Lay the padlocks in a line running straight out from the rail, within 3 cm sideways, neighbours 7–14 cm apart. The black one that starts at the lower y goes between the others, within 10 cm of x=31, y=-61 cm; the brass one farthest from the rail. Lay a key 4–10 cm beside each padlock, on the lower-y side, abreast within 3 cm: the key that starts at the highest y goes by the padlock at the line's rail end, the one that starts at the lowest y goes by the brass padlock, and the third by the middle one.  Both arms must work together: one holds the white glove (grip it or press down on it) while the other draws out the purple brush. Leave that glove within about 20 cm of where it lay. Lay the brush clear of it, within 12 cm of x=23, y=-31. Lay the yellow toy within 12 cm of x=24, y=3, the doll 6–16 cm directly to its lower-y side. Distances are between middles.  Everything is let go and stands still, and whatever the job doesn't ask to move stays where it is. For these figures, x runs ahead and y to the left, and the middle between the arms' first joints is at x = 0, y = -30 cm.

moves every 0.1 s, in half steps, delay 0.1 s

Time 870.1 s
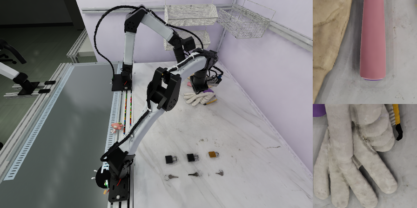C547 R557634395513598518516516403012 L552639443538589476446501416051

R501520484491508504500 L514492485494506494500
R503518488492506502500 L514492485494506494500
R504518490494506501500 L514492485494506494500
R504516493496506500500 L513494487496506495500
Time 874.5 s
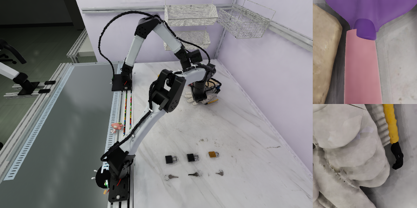C547 R562651396516597517511515402012 L565653433542587474446501416028

R499520502 L492504502500500504490
R499520502 L474502512
R499520502 L456498522
R499520502 L431492535
R499520502 L417484549
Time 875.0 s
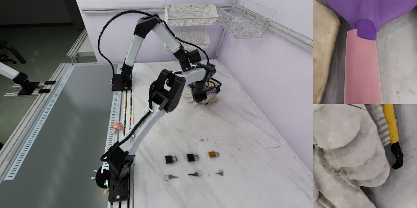C547 R562651396516597517511515402012 L562653434542587474445501416028

R499518502 L415474553
R499518502 L417464549
R497518501 L426452546
R497520501 L436438542499504494490
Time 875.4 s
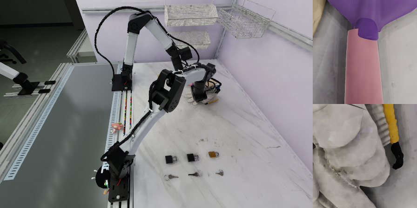C547 R562651396516597517512515402012 L547653442538589475447498415027

R498518499 L458434533497506489490
R497518501 L475434522498506485490
R497518498 L495448508498508485490
R496518500 L506460499497506486490
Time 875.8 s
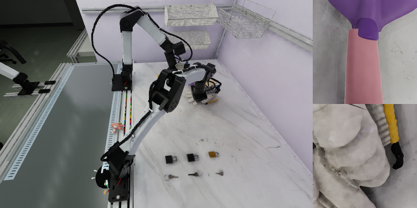C547 R562651397516597517512515402012 L537648449536590476447498415027

R497518498 L517464496497506486490
R497518498 L520466498495504485490
R497518498 L521464497495502485490
R497518498 L523464498495502485490
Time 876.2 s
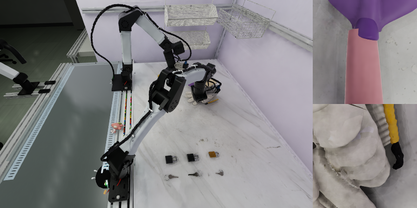C547 R562651397517597517512516402012 L536648449535590475446498416027

R496518500 L523466498497502486490
R497518498 L521472501499502487490
R497518498 L518480502499500490490
R497518498 L517486503500500493490
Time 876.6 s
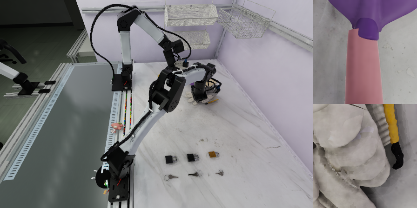C547 R563651397517597518512516402012 L537645448538589473445498417027

R497518498 L515488502501500494490
R497518498 L512492503
R497518498 L506496501
R497518498
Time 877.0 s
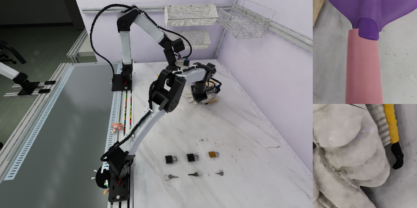C547 R563651397517597518512516402012 L538644448540587473445499417027

R497518498
R497518498
R490490494 L484500476500502500490
R484462488 L471498451500504500490
R476422466497498501500 L441496409502512501490
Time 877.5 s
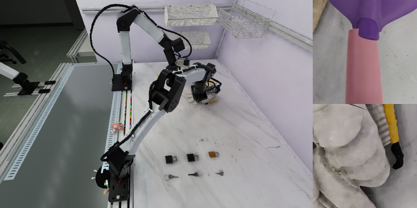C547 R563651397517597518512516402012 L539642447542587473444500417027

R469384445495496497500 L414504377501516506490
R465376393493488489500 L401510365502520508490
R477376360496482476500 L399512368504518509490
R488394334496476465500 L403514373504516509490
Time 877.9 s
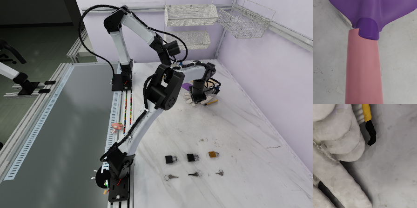C547 R556646385513598512515510402012 L527639426539585465432502427027

R511410339500472455500 L401516376505514510490
R520430352499468452500 L405528381506510509490
R519440361499466452500 L407538385507508507490
R522444398501472461500 L431572419507500507490
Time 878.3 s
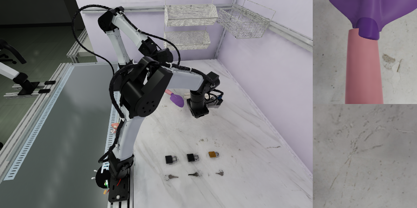C547 R551638354522597509525503403012 L512638400531585458420500441027

R523444429502476466500 L459596448507492504490
R529446476505482473500 L488600485510484504490
R520458498504486482500 L502582501507484500490
R514462511504490486500 L511542502503488495490
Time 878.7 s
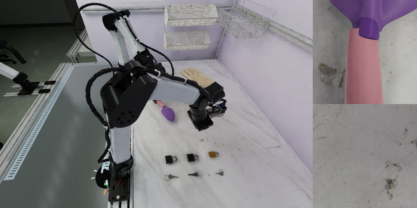C547 R552636340532594510532499405012 L503649391526588460418498443027

R509464515505492489500 L510526504501492494490
R508464514506494490500 L503522507504494498490
R507466511506496490500 L497526512507496500490
R507466511505498492500 L492530516508496503490
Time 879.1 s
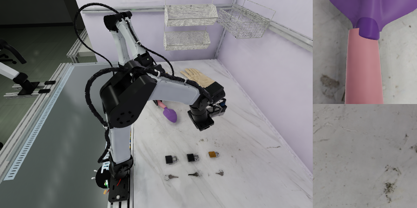C547 R553635340533594511535498406012 L505650389530586458419499441027

R506474509504498493500 L492532516508496503490
R505484508 L490528515508496503528
R505492508 L496514510506496501528
R504492505 L500504504503498499519
